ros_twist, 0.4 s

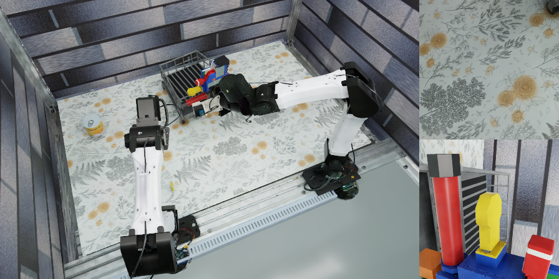R 335 27 218, 86 28 -42, 42 6 90, 0. L 233 263 220, 64 -3 -77, -31 -92 -22, 19. Camera -344 303 955, 55 -22 -81, -38 -92 0

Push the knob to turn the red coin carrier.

right_twist: {linear: {x: -0.005, y: 0.003, z: -0.035}, angular: {x: 0.02, y: -0.62, z: -0.11}}
right_gripper: {position: 0.000}
left_twist: {linear: {x: -0.002, y: 0.023, z: 0.022}, angular: {x: -0.26, y: 0.36, z: 0.56}}
left_gripper: {position: 0.019}
